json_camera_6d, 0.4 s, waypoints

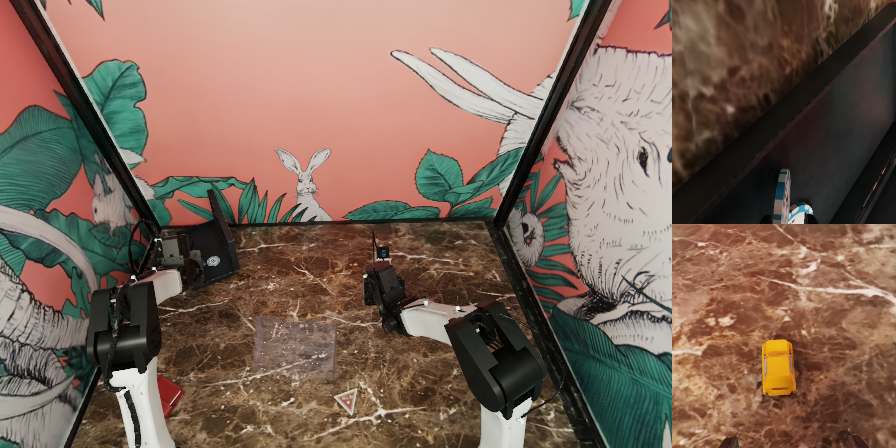R 120 156 976, -1 -16 99, 100 -5 0, 50. L -419 123 1075, -15 -3 99, -6 -100 -4, 14. Camera 893, -2 -69 -73
{"right": {"position": [0.120, 0.156, 0.976], "rotation": [-0.046, -0.985, -0.164, 0.999, -0.047, 0.003], "gripper": 0.050}, "left": {"position": [-0.419, 0.123, 1.075], "rotation": [-0.986, 0.064, -0.151, -0.059, -0.998, -0.037], "gripper": 0.014}}

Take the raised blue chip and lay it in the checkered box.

{"right": {"position": [0.120, 0.156, 0.976], "rotation": [-0.047, -0.985, -0.164, 0.999, -0.048, 0.003], "gripper": 0.049}, "left": {"position": [-0.408, 0.131, 1.062], "rotation": [-0.988, 0.065, -0.141, -0.059, -0.997, -0.047], "gripper": 0.015}}
